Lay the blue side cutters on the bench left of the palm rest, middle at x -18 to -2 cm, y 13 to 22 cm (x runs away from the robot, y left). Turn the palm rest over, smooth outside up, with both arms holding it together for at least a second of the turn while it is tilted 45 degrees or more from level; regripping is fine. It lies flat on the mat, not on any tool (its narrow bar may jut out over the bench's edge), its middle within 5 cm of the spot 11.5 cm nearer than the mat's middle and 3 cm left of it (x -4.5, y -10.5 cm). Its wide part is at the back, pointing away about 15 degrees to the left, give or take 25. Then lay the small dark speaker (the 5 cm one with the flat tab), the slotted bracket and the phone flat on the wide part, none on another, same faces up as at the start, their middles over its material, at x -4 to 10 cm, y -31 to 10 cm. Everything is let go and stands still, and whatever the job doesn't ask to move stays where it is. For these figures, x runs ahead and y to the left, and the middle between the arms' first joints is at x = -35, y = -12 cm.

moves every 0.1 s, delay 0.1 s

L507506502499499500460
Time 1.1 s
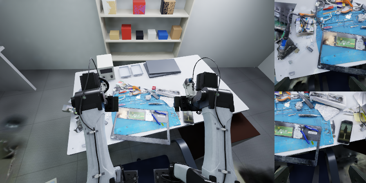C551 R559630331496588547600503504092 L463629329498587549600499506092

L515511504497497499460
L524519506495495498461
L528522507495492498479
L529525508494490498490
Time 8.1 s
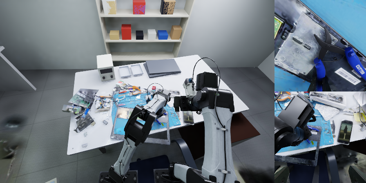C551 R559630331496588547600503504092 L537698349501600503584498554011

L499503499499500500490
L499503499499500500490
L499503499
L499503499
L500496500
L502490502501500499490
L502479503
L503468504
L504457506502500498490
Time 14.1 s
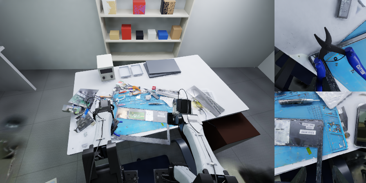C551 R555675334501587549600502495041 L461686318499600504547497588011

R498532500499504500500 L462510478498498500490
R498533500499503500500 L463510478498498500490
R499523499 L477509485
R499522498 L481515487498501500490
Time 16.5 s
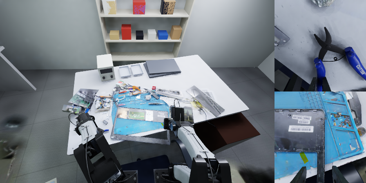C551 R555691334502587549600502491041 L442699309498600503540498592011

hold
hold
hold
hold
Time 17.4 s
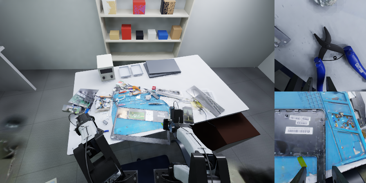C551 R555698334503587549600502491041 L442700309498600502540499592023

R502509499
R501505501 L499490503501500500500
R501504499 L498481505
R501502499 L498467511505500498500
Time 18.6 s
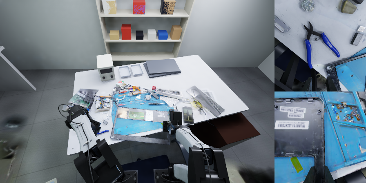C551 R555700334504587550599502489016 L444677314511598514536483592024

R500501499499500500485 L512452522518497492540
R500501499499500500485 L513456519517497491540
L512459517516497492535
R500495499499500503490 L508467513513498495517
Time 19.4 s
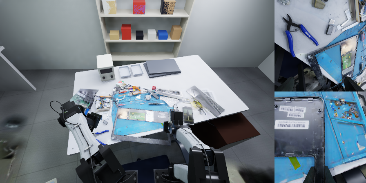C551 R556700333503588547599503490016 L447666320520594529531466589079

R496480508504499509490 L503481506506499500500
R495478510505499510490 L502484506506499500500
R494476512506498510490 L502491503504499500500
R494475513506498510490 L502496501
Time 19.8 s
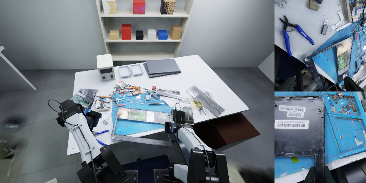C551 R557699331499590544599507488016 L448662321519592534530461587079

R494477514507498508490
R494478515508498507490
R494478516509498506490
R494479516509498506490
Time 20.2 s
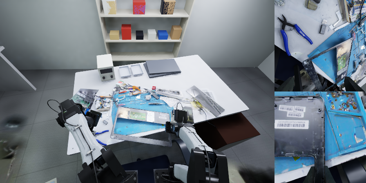C551 R557699330496590543599510488016 L448661321519592535529461587079

R494479516509498505490
R494479516509498505490
R495479516508498504490
R496482514507498503490
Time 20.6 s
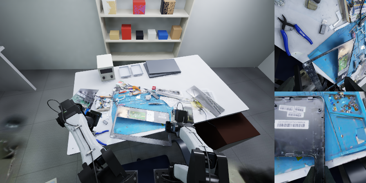C551 R556696332493589546599513489016 L448661321519592535529461587079

R497489508504499502490
R499497502
hold
hold
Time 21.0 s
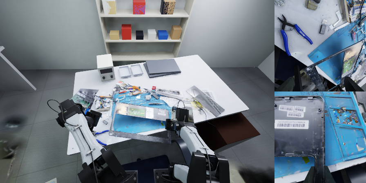C551 R555694334491587548598516491016 L448661321519592535529461587079

hold
R501493501500500504490 L505502507503500498500
R501485502499499508490 L511504513506499495500
R496474507498499515490 L520507521510499490500
R490467511498498521490 L531512525512499484500
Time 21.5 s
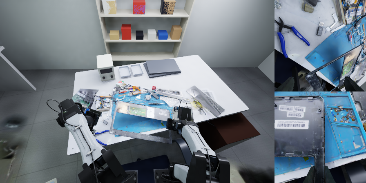C551 R556689333486588546597521488016 L448660325519589541528455585079

R479467513497497525490 L539514526512500480500
R471472512495497527490 L543513524513500477500
R463477511493498528490 L545509522513500475500
R460478512491500529490 L546507518512501474500
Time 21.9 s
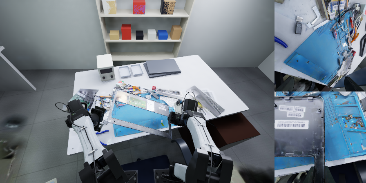C551 R551678337466584542590542488016 L457663335531576557520437575079

R456480511490502528490 L547504514511503473500
R451481511489502528490 L547503511511504472500
R448483509488502528490 L547501506510505471500
R448485508487503528490 L547500501508507471500
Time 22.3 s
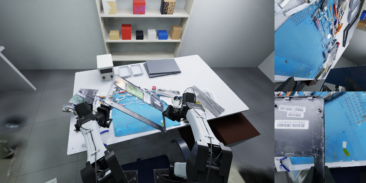C551 R540670342447577536577562482016 L467663342546557568508421561079

R449487507486504527490 L546499495507508471500
R448488507486505527490 L545498492506510471500
R450488508487506528490 L545498484504512471500
R451489506486506529490 L545498479503514472500
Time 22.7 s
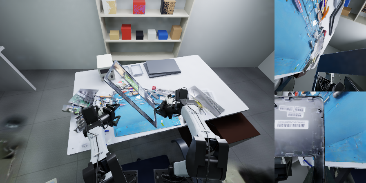C551 R526665345432565534559576472016 L478660343561534572494412547079

R457495501485507530490 L546499473500516474500
R461504495482506530490 L546501468497518476500
R471512488481506527490 L547503470494517480500
R478512486482505524490 L547504473492515484500
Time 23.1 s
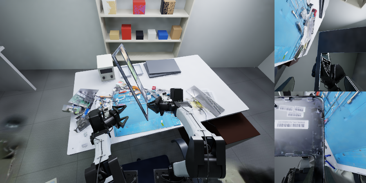C551 R515660350419545538533588466016 L490656338576514564485408537079

R485511486485503517490 L545505481490510488500
R489509486488500510490 L538506488489505491500
R491507488493499505490 L529508495489500494500
R493507490498498502490 L516510499491498496500
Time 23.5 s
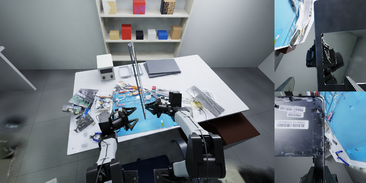C551 R513661349415538537518587454016 L504654334584508554482411541079

R493508490 L512510500493497498500
R494508491 L511510500494497499500
R495505493 L513510499495497499500
R498501497 L511509499496497499500
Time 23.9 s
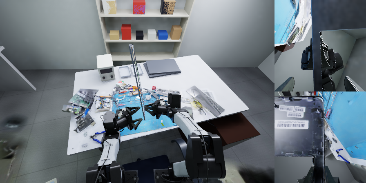C551 R512662347414538535518586452016 L508653335583509554480412544079

L509510499496497499500
L508510499496498499500
L509510498497498499500
L509510498497498500500
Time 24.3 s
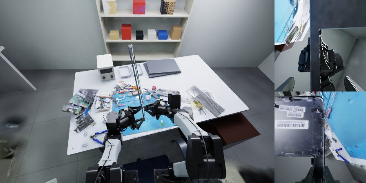C551 R512662347414537535518587453016 L511652335583508555479412543079

L506512498496498500500
L502512498496498500500
L501512497496499500500
L501512496496499500500
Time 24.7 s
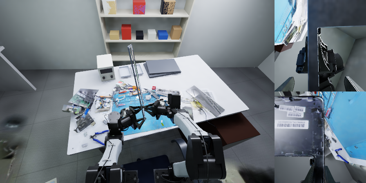C551 R512662347414537535519587454016 L512652336583508556479412543079

L501512496497499500460
L501512496497499500460
L502510497497500500460
L501506499499500500460
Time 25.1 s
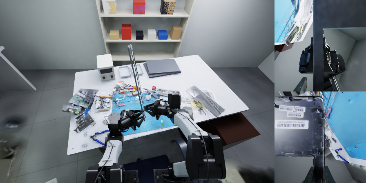C551 R512662347414537535519587454016 L512654335582509556479414545029

L501503500499500500471
L500503500499500500485
L500503500499500500485
L500503500499500500485
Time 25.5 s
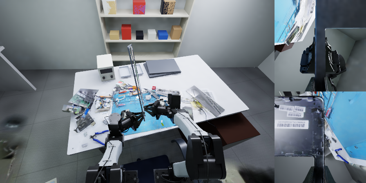C551 R512662347414537535519587454016 L512654335582509556478414545016

L500503500
L500503500
L500503500
L500502500
L500502500
L500502500
L500502500
L500502500
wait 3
R500500500499501503490 L500502500500501503490
R500500500499503506490 L500501500500503506490
R500499500499504508490 L500499501501504508490
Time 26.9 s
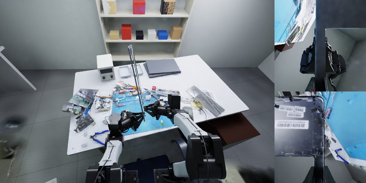C551 R512664346414537536517586452016 L513656334583512555481414548016

R499493501501503509490 L500493501504505509490
R499490501502503510490 L499491501505505509490
R500488500502503510490 L499490501506505509490
R500488500502503510490 L499490501505506508490
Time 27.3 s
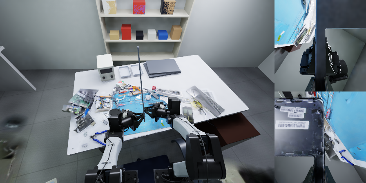C551 R512666347414530541506587450016 L513657335583522551492414550016

R500488500502503510490 L499490500505506508490
R500489500502503510490 L499490501505506508490
R500490500501503510490 L499492501504506508490
R500492500501502510490 L499493501504506508490
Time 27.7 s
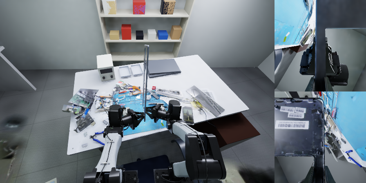C551 R512664347414520546495587452016 L513656334583529547503413549016

R500494501500502510490 L499495502503505508490
R500497501499502510490 L499497502502505508490
R500498501498503509490 L499498502501505508490
R500498502498502506490 L499498502501503506490
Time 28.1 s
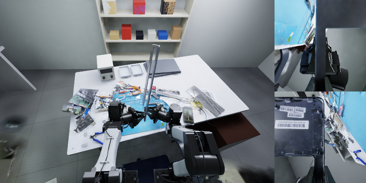C551 R512663346414511550484587453016 L513656334583536542514413548016

R500498503499501504490 L499498503502501503490
R499497503500500502529 L499498503502500502490
R499497503500500502529 L499499503
R500498503499500501521 L499498503
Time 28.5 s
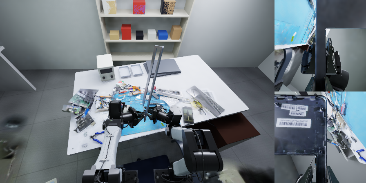C551 R512662346413508549482587454044 L513658334583540540516416552016

R501501505 L500490503505501500490
R501500505 L500490503505501500490
R502500506 L500489502505501500490
R513501503500503499500 L500490502505501500490
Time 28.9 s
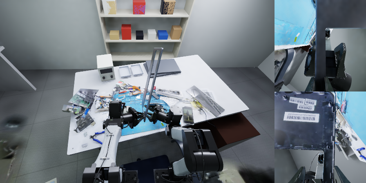C551 R512662346413508549481586453044 L513658334582541540517416551016

R524501501500503497500 L500490502504501499490
R535501504501505494500 L499490502504502503490
R542498507505506492500 L499491501504504507490
R542496512509506488500 L492493500507507513490
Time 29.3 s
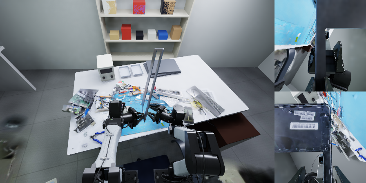C551 R520663347416513552481584449044 L512658333581544539520417553016

R542499514509506486500 L487497499510509518490
R541499517510506483500 L478502497514510521490
R541498518510505481500 L470504497517510523490
R542499519509504478500 L463507497518509523490
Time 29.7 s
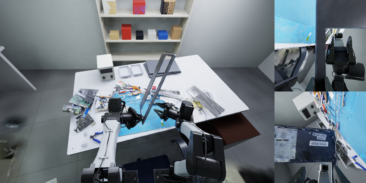C551 R532663353421523558488585449044 L508660329574559533540422549016

R544503519509504475500 L461508496518509523490
R545508517507502472540 L461509494518509522490
R546513514504500470540 L461509493518508521490
R545513509503497468526 L462508491517507520490
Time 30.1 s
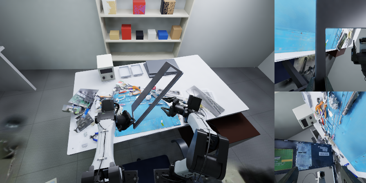C551 R544662357429538559504586449083 L495665327560571536561430536016

R545513506503494467509 L464512486515506520490
R543514500501491468500 L466519482512505519490
R542516497500489468500 L467525480509504519490
R540517494498487470500 L469528481509503520490
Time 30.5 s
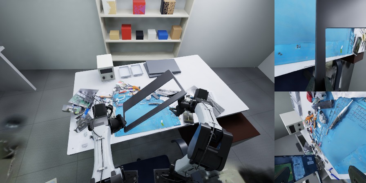C551 R555663358438557553530580448091 L482669323544578544578442524016

R538518491497485471500 L471528482509502520490
R538520490495484472500 L475530482508500520490
R538521489494483473500 L478532482506499520490
R538523490493483474500 L485535483504497520490
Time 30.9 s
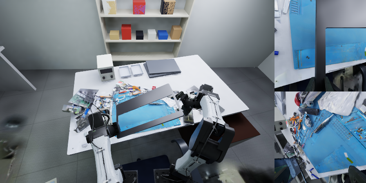C551 R564665356447574542556567452091 L473677319524581553591463515016

R539525490492483475500 L489538483502495520490
R539527491490483475500 L495540485500493520490
R540529492489484475500 L500542486498492519490
R542530494489484475500 L499542488496490515490
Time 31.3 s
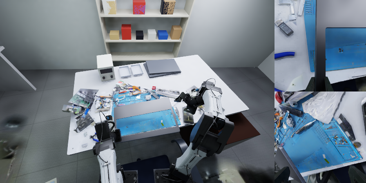C551 R573669356461587530577549460091 L471688317503581558599488511016

R542531495488485476500 L494541489496487512490
R541533494486485476500 L492530491497487506490
R541535493485485476500 L493520490496488501490
R538536492485486479500 L495513492497490498490
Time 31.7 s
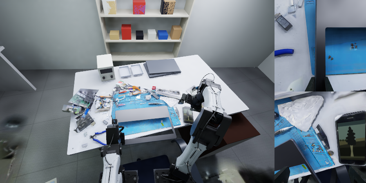C551 R585676358479596519591526468091 L470696316490582556599502515016

R532534491486487482500 L499510494499492496490
R526531492488488485500 L501510494499493496490
R518522493491491489500 L502510494499494495490
R513521494492494493500 L501508495499495496490
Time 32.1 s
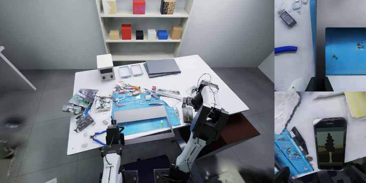C551 R593683357493599509597509476091 L470697315488582555598502519016

R509521495494495495500 L500504498499496497490
R507523495494496496500 L500501499500497498490
R505523493493497497500
R502525490492497498500
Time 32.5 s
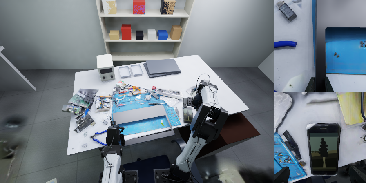C551 R595685359497599510598505479091 L470698314488583554597499523016

R501527489492497499500
R501528487491497499500
R500529485490497500500
R499527485491498500500
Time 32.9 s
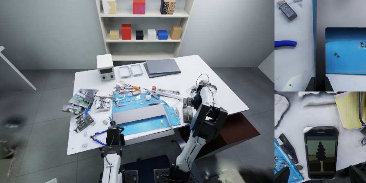C551 R596687359499600510598503480091 L470698314488583554597499523016

R498524486491498500500
R498521486492498501500
R497519486492498501500
R497520486492498501500
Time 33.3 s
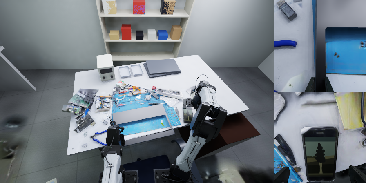C551 R596688359500600509598502481091 L470698314488583554597499523016

R498520486492499501500
R498517488493499501500
R499510492496499500500
R499503496
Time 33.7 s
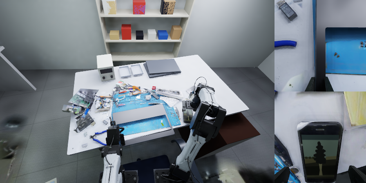C551 R596693356499600503598502482091 L470698314488583555597499523016

hold
R500498501
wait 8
R500502496 L500500495
R500505492 L500500489
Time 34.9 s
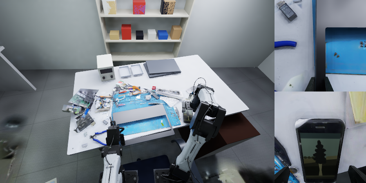C551 R596694356499600502598501482091 L470698314488583554597499523016

R499503492 L500500491
R501495496 L500500497
R503498499502501500500 L500504500
R502506498501501500500 L500508500
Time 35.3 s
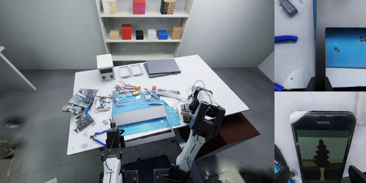C551 R595698353498600500598502482091 L470698311488583555597499522016

R503508499502501499500 L500507500
R504508500 L499504501
R503505501 L499502501
R503505500
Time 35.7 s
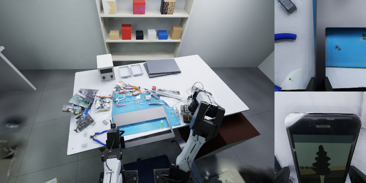C551 R595700354499600502598501482091 L470700311488583555597499522016

R503504499
R502504498
R502503498 L500501501500500499521
R502503498 L500500501500500499521
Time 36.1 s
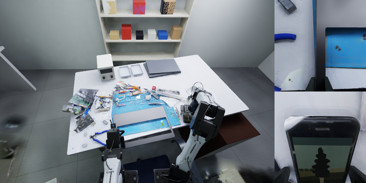C551 R595701354499600503598501482091 L470700312488583555598499522019

R502503498 L500501499499500500517
R502503498 L499502497
R502503498 L498502497
R501503498 L498502498
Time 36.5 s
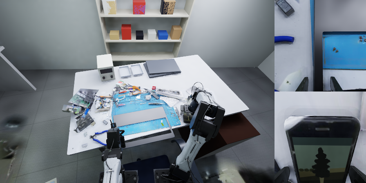C551 R595701354499600502598501482091 L471700312490582556598498521036

R501503499 L499501498
R500502499
R500502499 L498489504502499501500
R500502499 L497479508504499501500
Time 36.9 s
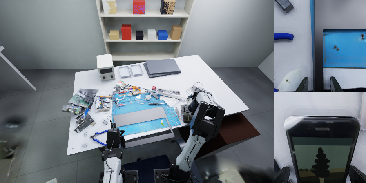C551 R595701354499600502598501482091 L471701311490584554598498522036

R500502499500500500460 L496463511505498501500
R500502499500500500460 L495449514506497501500
R500502497499500500460 L495457513506498501500
R500503497499500500460 L489470520505491501500
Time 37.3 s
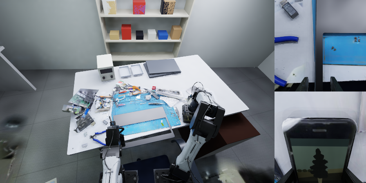C551 R595701355499600503598501482067 L470690313489583554597498523036

R500503497499500500460 L483481523502484501500
R501496499500500500460 L476486529501478500500
R502490501 L473490532501474500500
R502478502501500499490 L471491533502473500500
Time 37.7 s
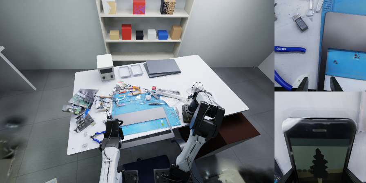C551 R595701355499600503598501482067 L466689320481585549592498538036

R503467504 L470491534502471501500
R504457507503500498490 L469492534502471501500
R507450513506500497490 L469492533503471501500
R509455516508500496490 L476491523504478501500
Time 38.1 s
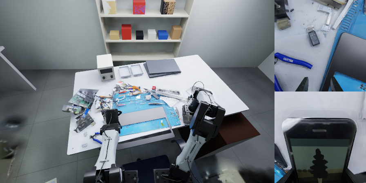C551 R594696352497600497598503482067 L458689330470587540579499561036

R508464514509500496490 L478492521504481501500
R506471511508500496490 L480493521503482502500
R506472510507500497490 L480496521502483502500
R505472509507500497490 L484496514502487502500
